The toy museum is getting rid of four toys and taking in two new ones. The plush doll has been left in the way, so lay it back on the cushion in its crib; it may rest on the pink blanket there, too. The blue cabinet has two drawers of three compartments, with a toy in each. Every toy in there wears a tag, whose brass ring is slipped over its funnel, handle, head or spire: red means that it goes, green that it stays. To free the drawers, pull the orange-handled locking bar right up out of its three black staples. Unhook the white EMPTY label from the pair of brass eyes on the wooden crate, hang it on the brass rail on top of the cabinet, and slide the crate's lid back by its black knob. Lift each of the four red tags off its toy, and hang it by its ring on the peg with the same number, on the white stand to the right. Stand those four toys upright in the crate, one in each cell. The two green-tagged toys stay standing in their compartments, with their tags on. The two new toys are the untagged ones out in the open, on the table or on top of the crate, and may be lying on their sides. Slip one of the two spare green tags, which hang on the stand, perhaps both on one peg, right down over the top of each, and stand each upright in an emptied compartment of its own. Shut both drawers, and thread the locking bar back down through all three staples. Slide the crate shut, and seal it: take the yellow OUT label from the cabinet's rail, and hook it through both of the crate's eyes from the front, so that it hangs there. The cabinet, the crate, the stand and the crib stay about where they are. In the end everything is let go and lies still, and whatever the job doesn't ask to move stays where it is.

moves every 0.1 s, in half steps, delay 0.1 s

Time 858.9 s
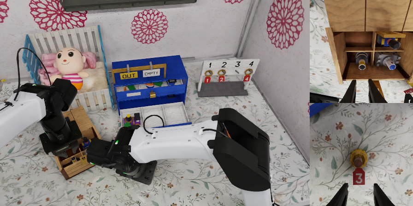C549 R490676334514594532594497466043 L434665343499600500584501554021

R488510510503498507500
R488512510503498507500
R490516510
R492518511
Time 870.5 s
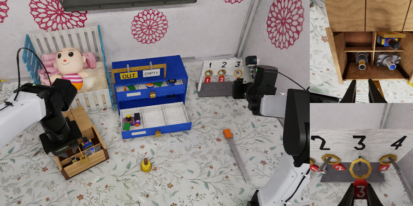C549 R577658417495545589600499505021 L434665343499600500584501554021

hold
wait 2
R500498500500500500514 L520482512503502509516
R500498500500500500514 L540466525507504519516
R500498500500500500511 L549456533510506524509
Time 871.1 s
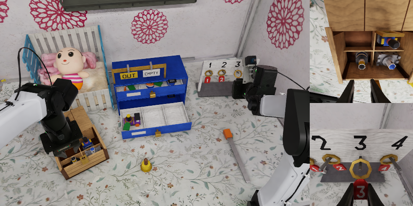C549 R577658417495545589600499505028 L436664343497600500585502553032

R503490484 L557458532515506521500
R506480467 L553466524515504519500
R509472449 L557470522517504519500
R509474451 L539478519514502515500
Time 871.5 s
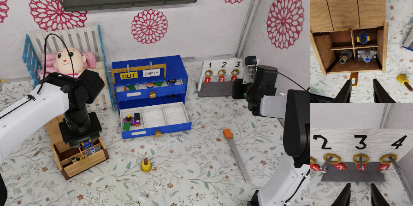C549 R577658416495545589600499506033 L447658349490599508589505546036

R506482467 L546498514512504510500
R506502479 L552514507511508508500
R505514481494502501500 L565526510513512506500
R505512483494502501500 L557522512512510502500
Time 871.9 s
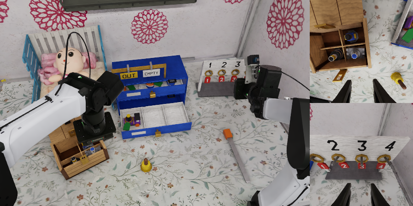C549 R577653413496543590600498506033 L458659349486598514592508539036

R507510483494502501500 L558524506512510502500
R506502487 L559528500512508502500
R506498491 L570534492514512502500
R503496496 L554528493510508502500
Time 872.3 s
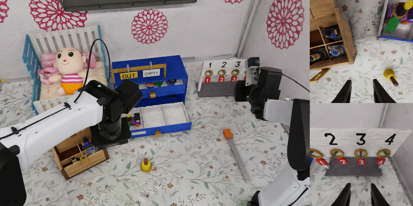C549 R577655411496545589600498505033 L467662348487597519594506533036

L552522493512506502500
L554520491514504500500
L568524484516506503500
L553520485512504502500
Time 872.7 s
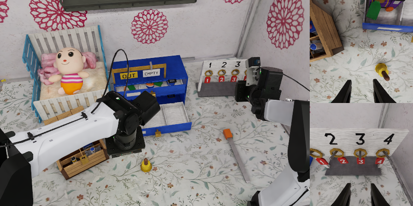C549 R577655411496545589600499505033 L477665345489596524596505526036

L555514489514502500500
L551504497515500497500
L553500497517500495500
L556498496515502495500
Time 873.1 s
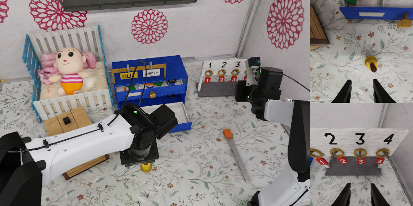C549 R577655411496545589600499505033 L487668340490595528598504521036

L551494501515500495500
L535494510513498496500
L515500517511496498500
L500504520508494499500
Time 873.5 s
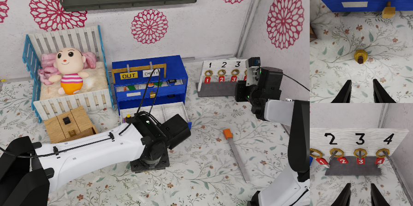C549 R577655411496545589600499505033 L493668337492595531598502518036

L492508521506494501500
L488514520506494501500
L484518520504496503500
L483520517503496505500
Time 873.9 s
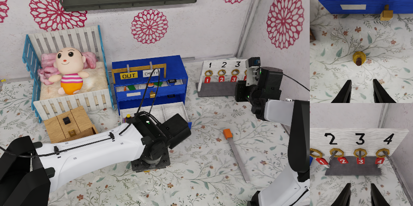C549 R577655411496545589600499505033 L493669338493594532598501519036

L491512519504496501500
L499508518506498499500
L499508516
L498506514
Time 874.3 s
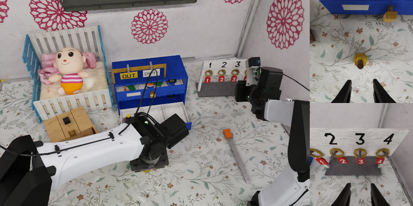C549 R577655411496545589600499505033 L493670339493594533598500520036

L496506513
L494506513
L494506511
L492506511
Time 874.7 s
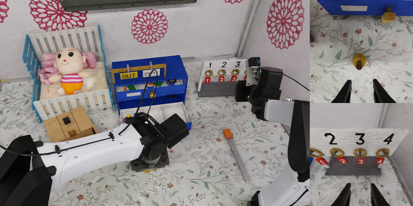C549 R577655411496545589600499505033 L493670340494594533598499520036

L492506509
L495504507
L497502506
hold
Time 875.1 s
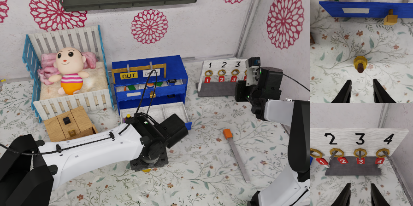C549 R577655411496545589600499505033 L492671341493594534598500521036

hold
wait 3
L498500502
L495500503
L494512509500502500500
